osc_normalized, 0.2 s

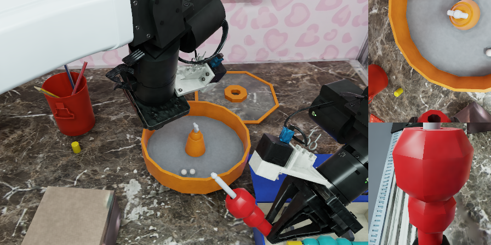R 139 -116 146, -31 74 -59, 91 6 -40, 15. L 325 46 188, 36 7 -93, -83 -44 -35, 26. Camera -56 19 543, 71 -4 -70, -6 -100 0

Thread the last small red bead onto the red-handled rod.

[0.000, 0.000, 0.000, 0.000, 0.000, 0.000, 1.00, -0.137, 0.011, 0.149, 0.143, -0.129, -0.269, 0.70]
